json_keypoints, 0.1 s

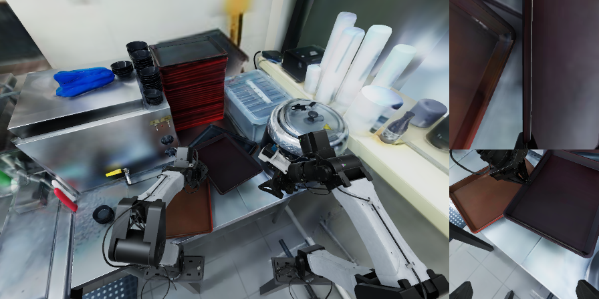R 219 -80 293, 32 62 -72, 89 -46 -1, 86. L 343 139 111, 51 -40 -76, 47 -61 64, 2. Camera -122 64 829, 65 -1 -76, 1 -100 2
{"right": {"points": [181.0, -153.8, 379.4, 171.7, -55.0, 293.5, 265.9, -104.3, 292.5]}, "left": {"points": [282.1, 187.0, 202.2, 348.1, 131.8, 117.8, 337.6, 145.5, 103.6]}}

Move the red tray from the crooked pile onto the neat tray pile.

{"right": {"points": [180.9, -153.8, 379.4, 171.3, -54.9, 293.5, 266.1, -104.5, 292.5]}, "left": {"points": [336.1, 188.4, 217.4, 414.5, 142.9, 138.1, 404.9, 154.3, 124.6]}}
